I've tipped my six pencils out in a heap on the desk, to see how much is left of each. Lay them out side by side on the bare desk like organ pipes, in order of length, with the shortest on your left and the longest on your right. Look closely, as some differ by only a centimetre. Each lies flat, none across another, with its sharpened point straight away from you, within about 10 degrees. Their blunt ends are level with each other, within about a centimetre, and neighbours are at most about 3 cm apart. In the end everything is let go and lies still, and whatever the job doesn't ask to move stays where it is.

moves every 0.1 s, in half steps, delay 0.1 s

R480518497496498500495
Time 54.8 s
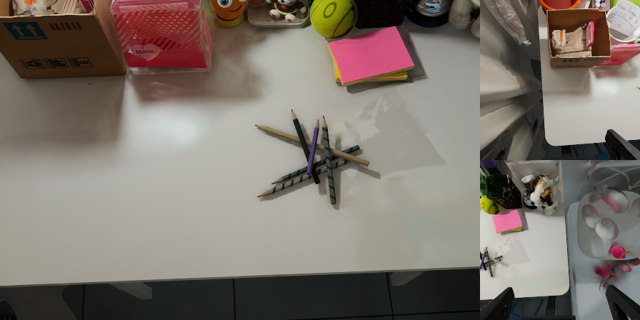C569 R588603319501588548600500497095 L411602323503588547600499496094

R460534497492498499495
R439552494490498499492
R434552494494500498492
R440548496498506498492
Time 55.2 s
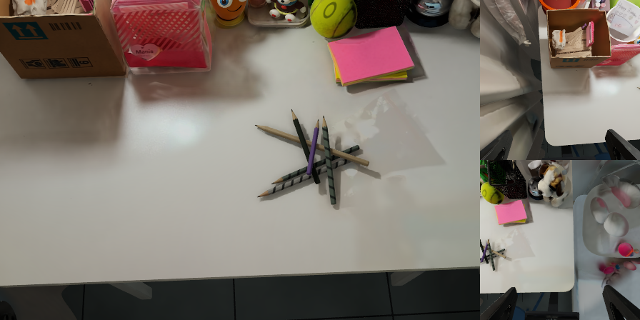C569 R579611318498591541600501503084 L411602323503588547600499496094

R444546500500508498492
R442546504500508498492
R442548504500508498492
R440548504500508500492
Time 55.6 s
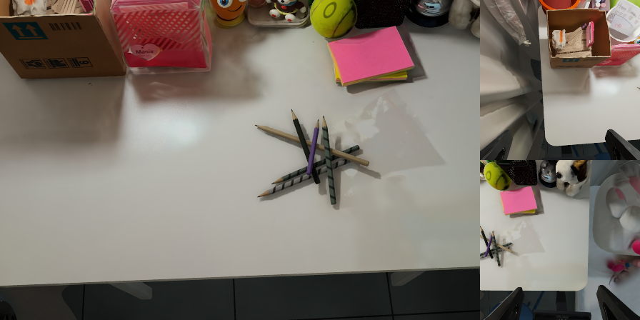C569 R568620316499593536600499505073 L411602323503588547600499496094

R440550504500510500492
R440550504500510500492
R440552504500508500492
R438556506498508498492
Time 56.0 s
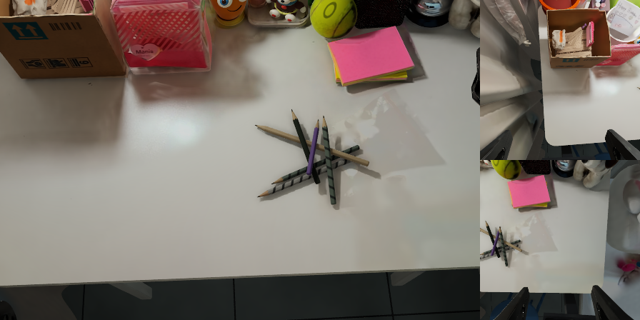C569 R557628315499594534600500505061 L411602323503588547600499496094

R438558506496508498492
R436560506496508498492
R436560506496508498492
R436560504496508498492
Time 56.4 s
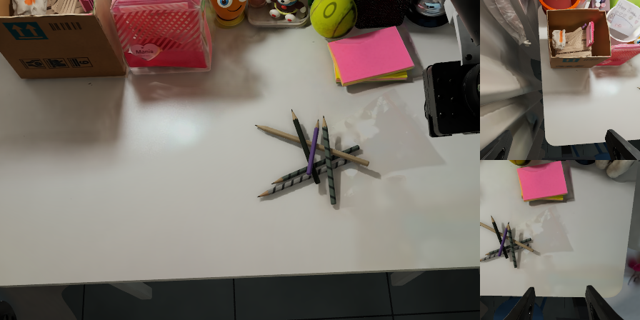C569 R547636314499595530600499506051 L411602323503588547600499496094

R436560504498506500492
R436562502496506498492
R436560502496506498492
R434560502496506498492
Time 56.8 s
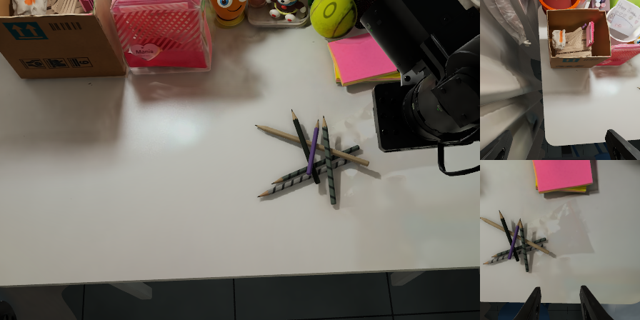C569 R536646314499597526600499507040 L411602323503588547600499496094

R438558500498506500492
R444552500498504500492
R456542501498504500492
R464538500496504498492
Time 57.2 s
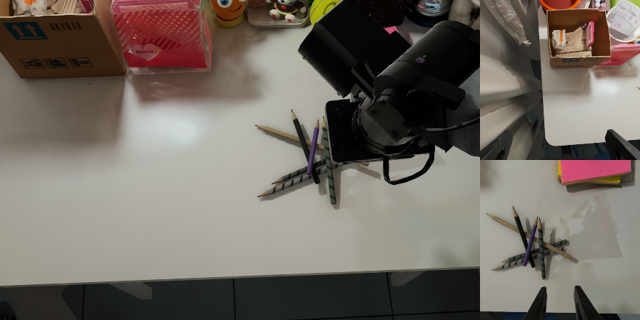C569 R525655313499597522600499507027 L411602323503588547600499496094

R470530500496504498492
R470524500496502498492
R470516502498502500495
R472510504
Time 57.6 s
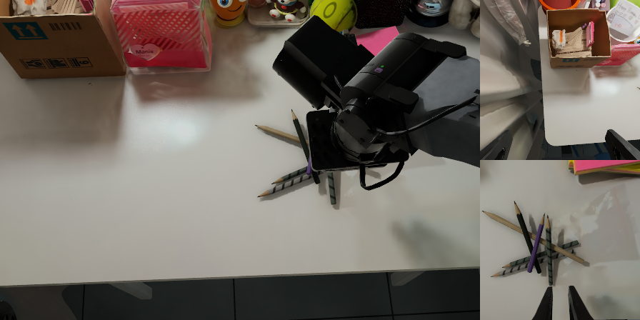C569 R522660313501598520600497506016 L411602323503588547600499496094

R480510503
R488514503
R490516505
R494520504
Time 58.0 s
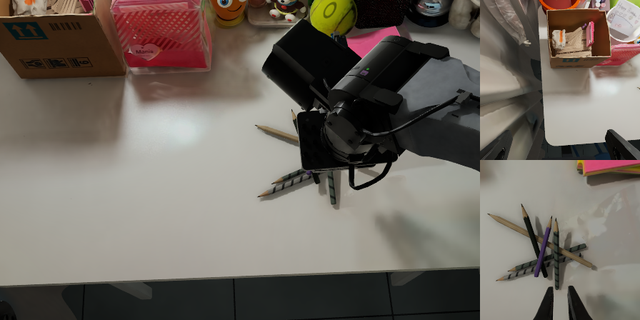C569 R520661314500598521600499506016 L411602323503588547600499496094

R498522500
R500518498
R504516494
R504514494
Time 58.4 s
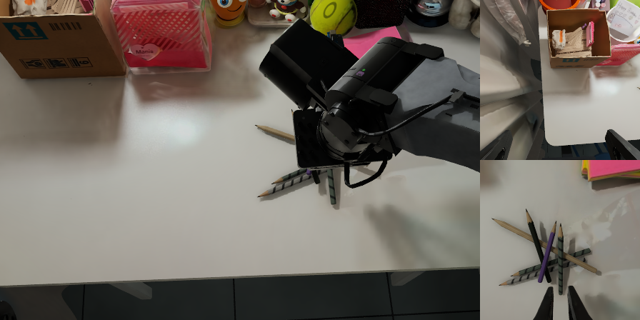C569 R519662315499598522600500506016 L411602323503588547600499496094

R505516492496500496500
R505516492494500496500
R505514492
R504508496
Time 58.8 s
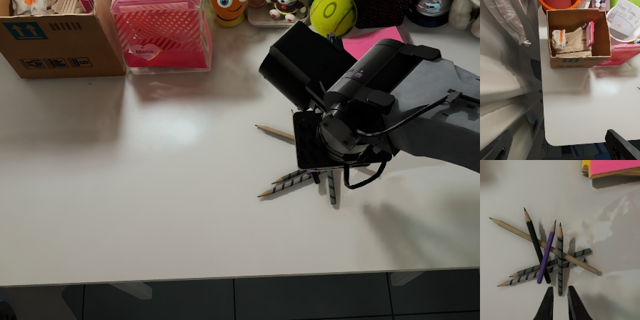C569 R519664314500598520600499506016 L411602323503588547600499496094

R504502496
hold
hold
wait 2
R502516496
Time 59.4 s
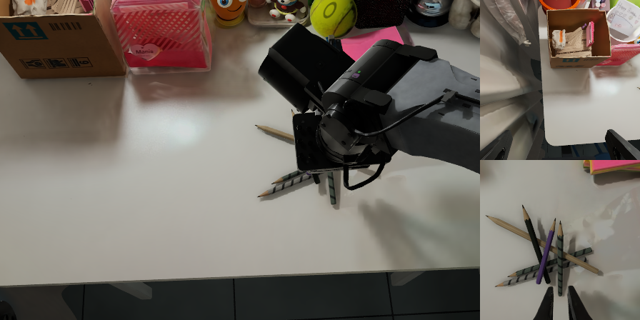C569 R519664314500598519600499506016 L411602323503588547600499496094

R500532494
R498544500
R491546509
R485536517504500506500
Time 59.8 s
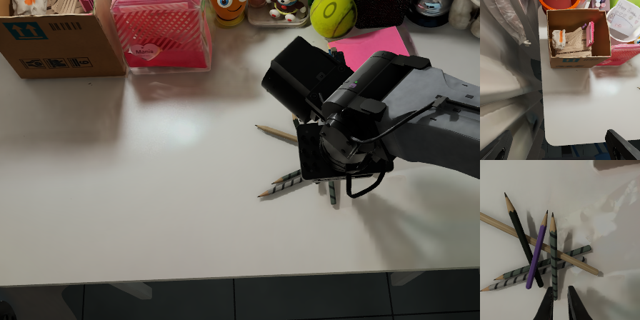C569 R521671312503599516600496506016 L411602323503588547600499496094

R483528519506500506500
R485516519506500506500
R487512515506500506500
R491506513504500504500
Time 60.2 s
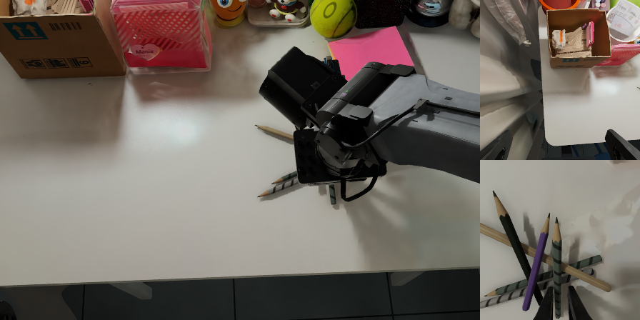C569 R520674313502598517600497506016 L411602323503588547600499496094

R493502510
R493500508
R491498509
R491498509504498504495
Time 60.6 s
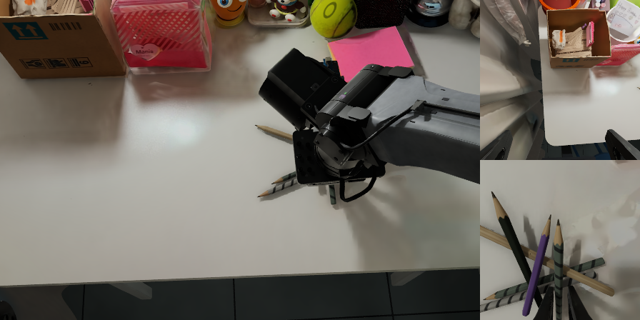C569 R520675313502598517600497506016 L411602323503588547600499496094

R493498508504498504495
R493498508504498504494
R496500506502500502495
R498500502502500500495
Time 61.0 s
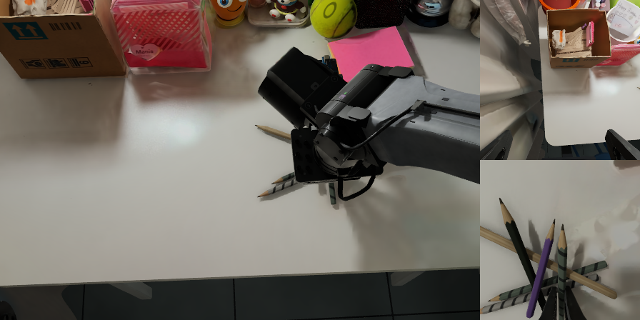C569 R519675314500598519600498506006 L411602323503588547600499496094

R500500500500500500495
R500500500500500500495
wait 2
R500492500500500500506
R500484500
R500466500
R500448500
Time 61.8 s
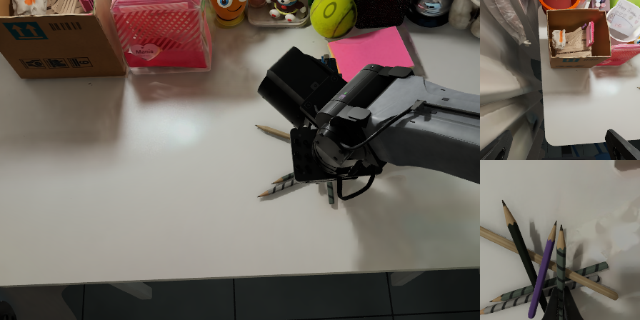C569 R519675314501598519600498506006 L411602323503588547600499496094

R498428502
R496412504
R498426502
R502446500
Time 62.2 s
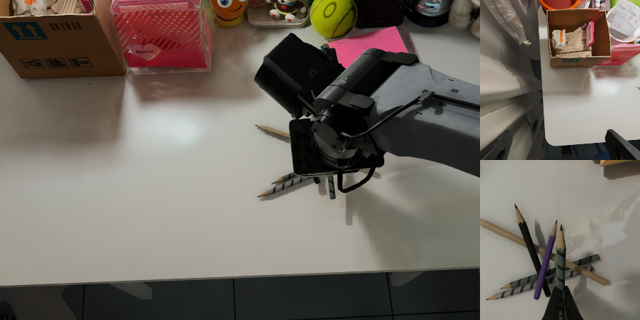C569 R518667315501598519600498506006 L411602323503588547600499496094

R506468496
R504476496
R500474500
R498474502
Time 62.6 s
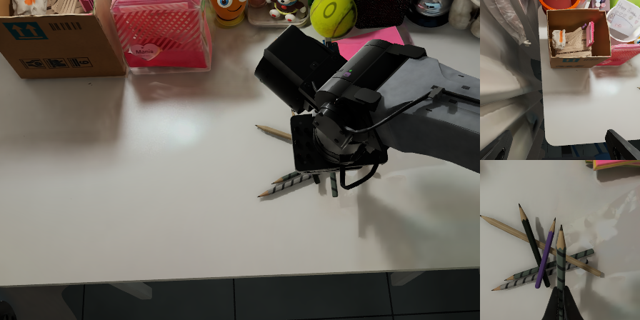C569 R519666314502598517600497506006 L411602323503588547600499496094

R496474504
R496480504
R498490502
hold
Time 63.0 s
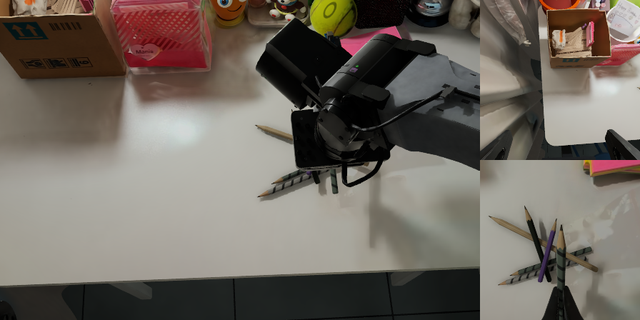C569 R518663314500598519600499506006 L411602323503588547600499496094

hold
hold
R474502496496500500500
R447502491492502499500
R423506489490504499500
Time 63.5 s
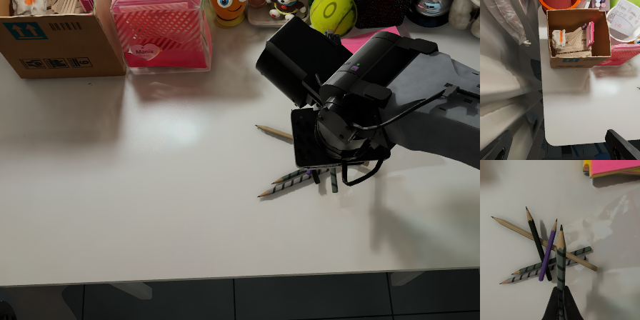C569 R516661315499598520600500505006 L411602323503588547600499496094

R412518477486506497500
R422528471484508495500
R426526471484510493500
R424524473486510493500
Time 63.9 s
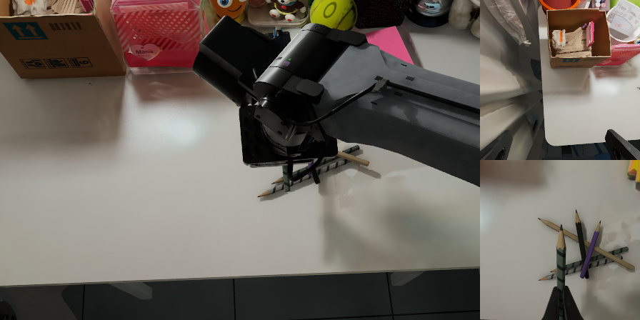C569 R500660313498599516600501505006 L411602323503588547600499496094

R424524473486508493500
R426528471484508493500
R428532470483508491500
R430534470483508491500
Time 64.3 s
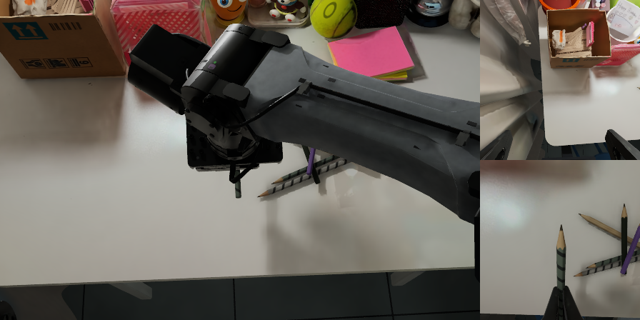C569 R485660312496599513600503503006 L411602323503588547600499496094

R432544468483508489500
R440550468483508489500
R450554469483508487500
R476548473485506487500
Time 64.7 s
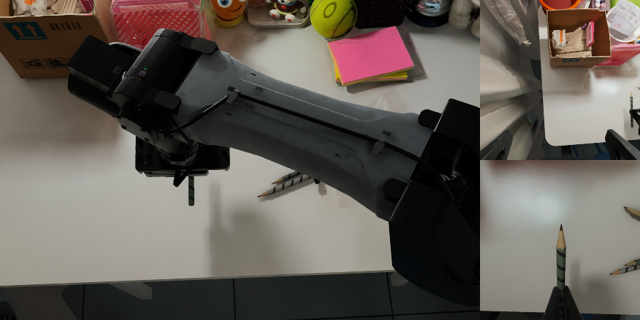C569 R472662310496600509600504501006 L411602323503588547600499496094

R489552477485506487500
R495552478485506487500
R489554481487506489500
R491556481487504489500
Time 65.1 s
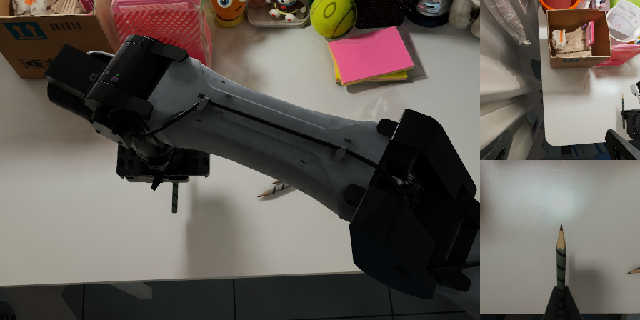C569 R468665309497600505600503498006 L411602323503588547600499496094

R499556480489502489500
R503554482491502491500
R505552484494502492500
R507552486494500492500
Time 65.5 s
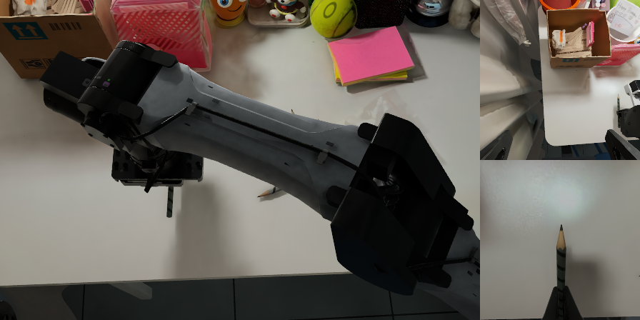C569 R467668308498600503600502497006 L411602323503588547600499496094

R505554486494500492500
R501550488496500494500
R501546490496500494500
R505544488496500492500
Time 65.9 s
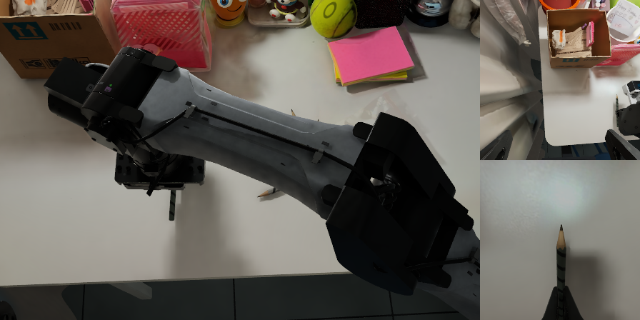C569 R467671308499600503600502497006 L411602323503588547600499496094

R505538488496500492500
R505538488496500492500
R505538488496500492500
R505538488496500492500
R507538488496500492500
R505532490496500494500
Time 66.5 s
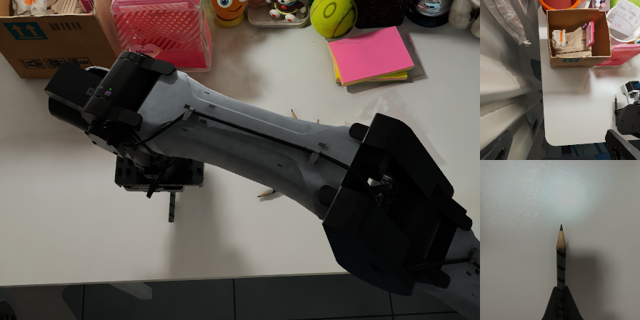C569 R467673307500600502600500497006 L411602323503588547600499496094

R504518496
hold
R498494502
R500494502
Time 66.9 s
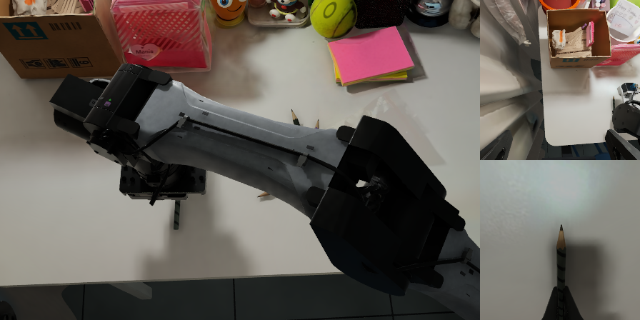C569 R468676306502600500600498497006 L411602323503588547600499496094

R500494502
R500494502
R500494502
R500494502
R500494502
R500496502
R500496502
R500498502
R500502502
R500506500
R500508500
R500508500
R500504502
R498502502500500500514
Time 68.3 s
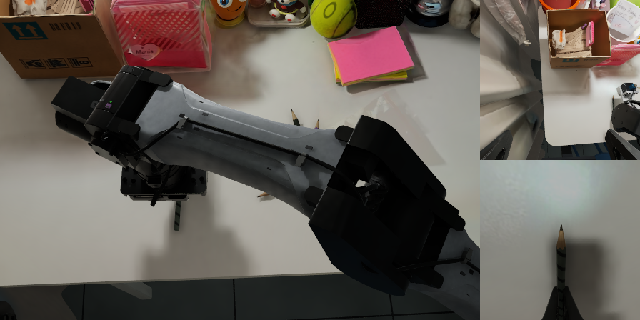C569 R468677306502600500600498497006 L411602323503588547600499496094

R500502502500500500510
R500502500500500500506
hold
hold
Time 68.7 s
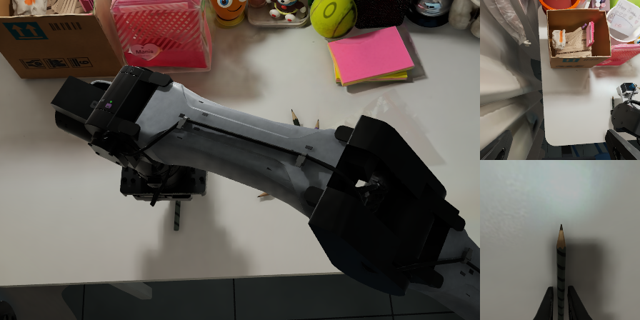C569 R468677306502600500600498497016 L411602323503588547600499496094

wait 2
R500492500
R500484500
R500464500
R500444500
R522440505498504500510
R550450505494508498510
R576452503490508497506
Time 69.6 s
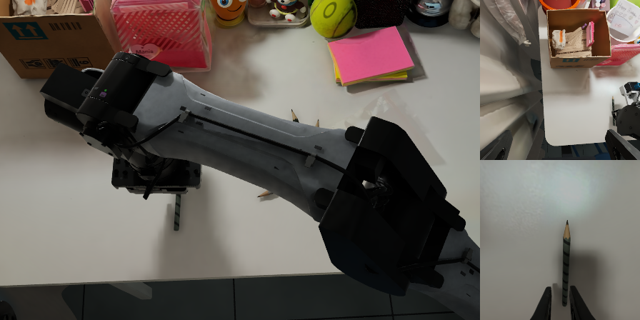C569 R469672306501600500600499496026 L411602323503588547600499496094

R585434513492510500500
R569424518498508506500
R569430516499506508500
R571442512496504506500
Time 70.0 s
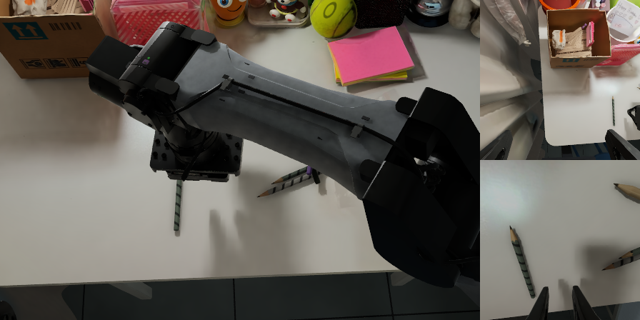C569 R482665309503600495599497489026 L411602323503588547600499496094

R565456510496502506500
R567462514496504506500
R573468515496504506500
R561470512498502506500
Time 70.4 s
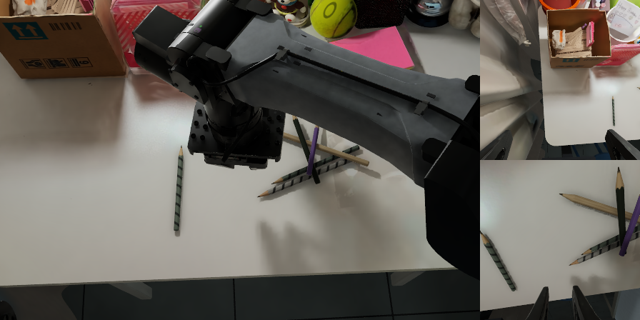C569 R493662310503600491599496485026 L411602323503588547600499496094

R561474512499502508500
R555480513500502508500
R557484510499502508500
R539484510500500508500
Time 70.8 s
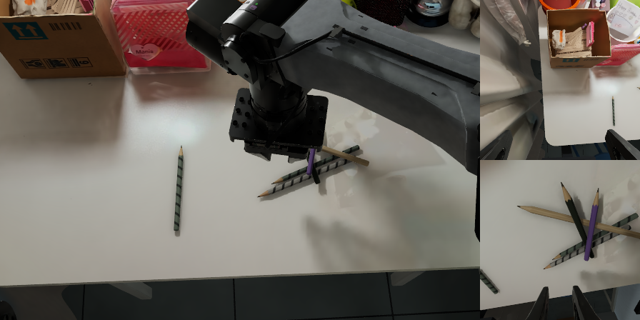C569 R505661312502599488598495481026 L411602323503588547600499496094

R531484510502500508500
R524484506500500506500
R524484504
R520484505500500506500
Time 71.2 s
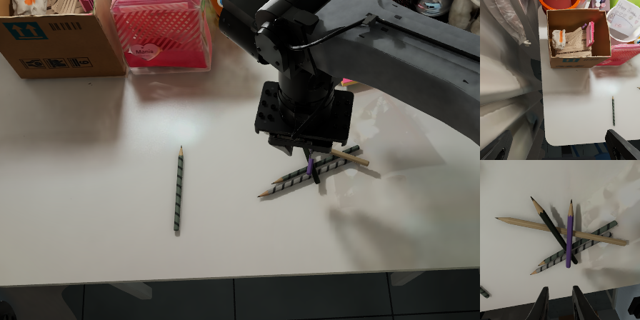C569 R510662313501599486598496479026 L411602323503588547600499496094

R516484503
R508488501502500506500
R502492498502498506500
R500498498504498506500
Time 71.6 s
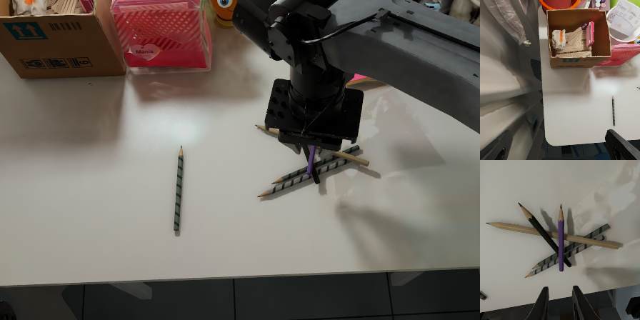C569 R512663313501599485597496478026 L411602323503588547600499496094

R500498498504498504500
R498494500504498506500
R496488502504498506500
R498486502504498504500
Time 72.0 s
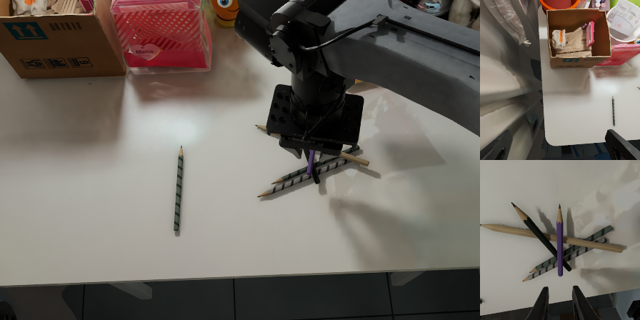C569 R512665313500599485597496478026 L411602323503588547600499496094

R498484500504498504500
R500484500
R500484500
R500484500
R500488500
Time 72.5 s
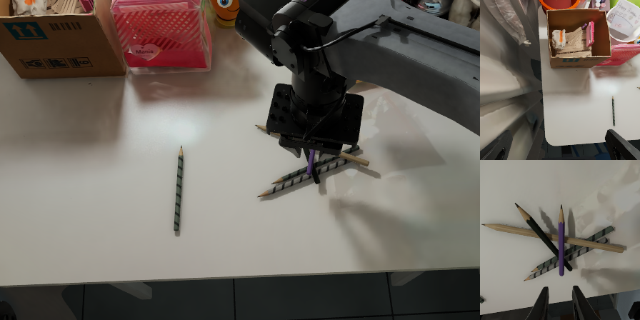C569 R512664313499599487597498478026 L411602323503588547600499496094

R500496500
hold
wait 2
R504516496
R506532494
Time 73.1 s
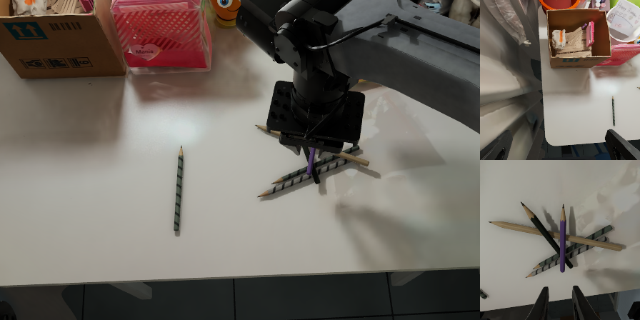C569 R512663313498599487598499478026 L411602323503588547600499496094

R503544492
R498546498
R492538504
R490534507
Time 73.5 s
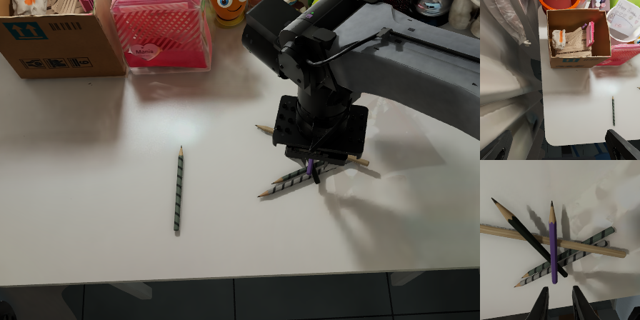C569 R514669311500599486598497478026 L411602323503588547600499496094

R490528507
R492524504
R494520502
R496518500
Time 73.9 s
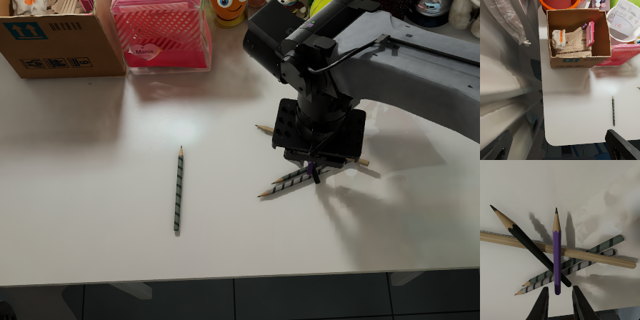C569 R513671312498599488598499478026 L411602323503588547600499496094

R496516500
R498516498
R498514498498500498495
R498514498498500498495
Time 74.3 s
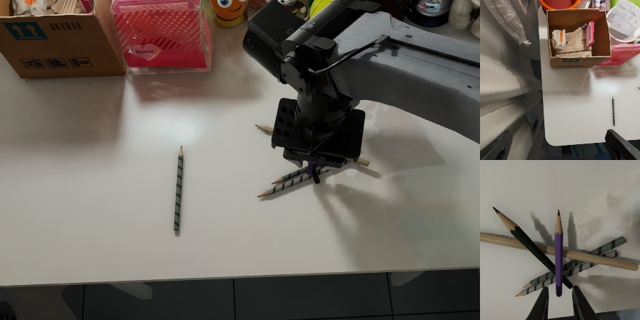C569 R513671312498599488598500478024 L411602323503588547600499496094

R498514498498500498492
R498514498498500498492
R500512496498500498492
R500506496498500498493
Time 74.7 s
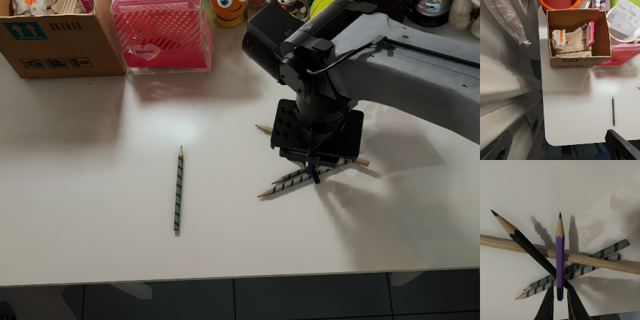C569 R513673312498599487598499478013 L411602323503588547600499496094

R500502498500500500495
R500500500500500500495
R500500500500500500495
R500500500500500500495
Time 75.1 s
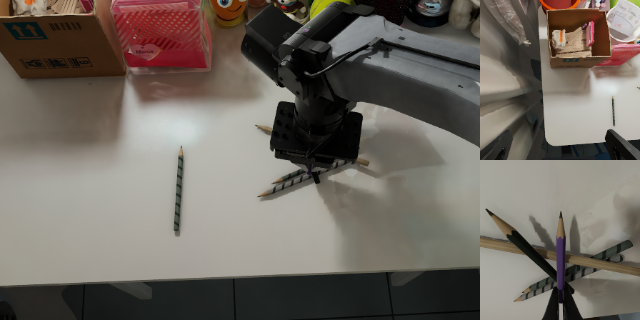C569 R513673312498599487598499479005 L411602323503588547600499496094

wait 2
R500500500500500500506
R500492500
R500484500
R500466500
R500448500
R498428502
R498414502
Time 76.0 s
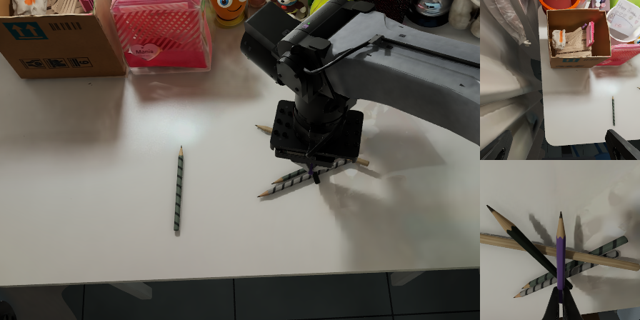C569 R513670312499599486598498479006 L411602323503588547600499496094

R502428500
R504444496
R506460496
R502464498
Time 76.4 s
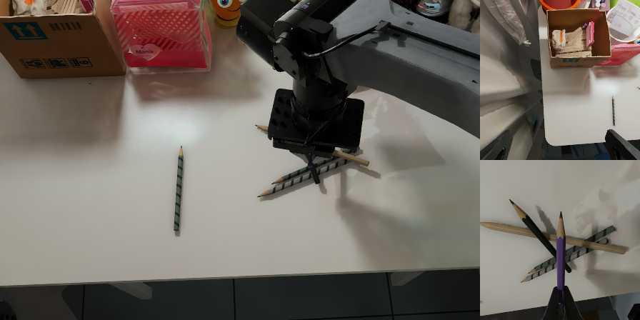C569 R513666312500599485598497479006 L411602323503588547600499496094

R498464502504500504500
R498466502504500506500
R496468504504500506500
R498478502
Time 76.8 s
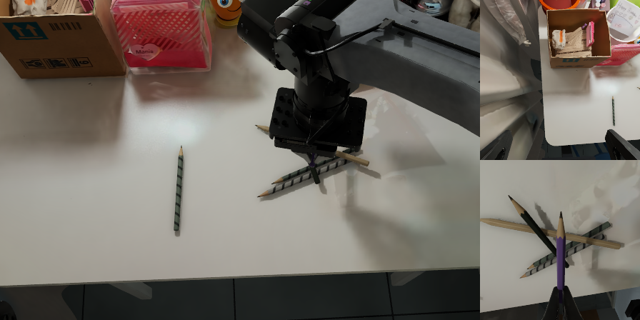C569 R513662312499599486598498479006 L411602323503588547600499496094

R498490502
hold
R500504500
R500504502
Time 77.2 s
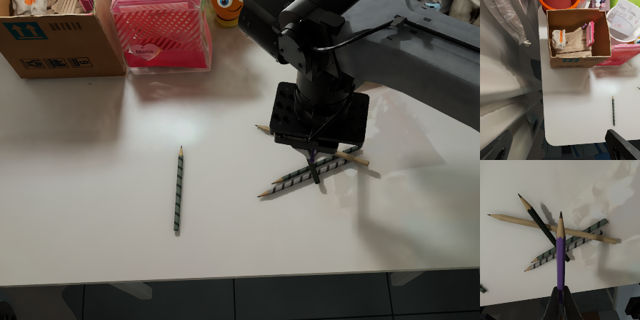C569 R513661312498599487598499479006 L411602323503588547600499496094

R500504502
R500504502
R500504502
R500504502
R500504502
R500504502
R500504502
R476504494502498500500
R453504487504494502500
R429504480506492502500
R414510473506492502500
R420514477504496500500
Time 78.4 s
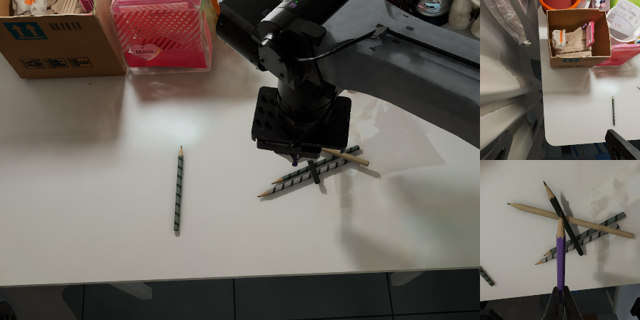C569 R503659309496599489599502484006 L411602323503588547600499496094

R423514479504498500500
R421514481506500500500
R427512481
R426512477506498498500
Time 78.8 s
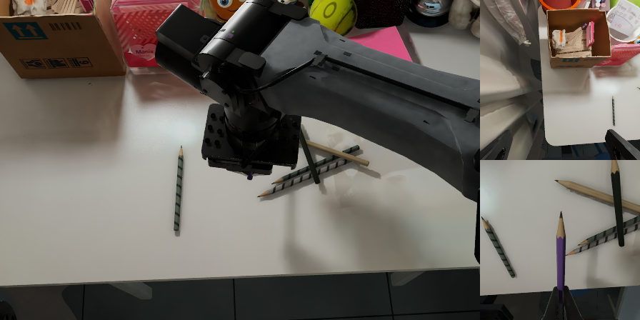C569 R489660306494599492599505487006 L411602323503588547600499496094

R428514476506498496500
R435514478506498496500
R434520476506498494500
R432524474506498494500
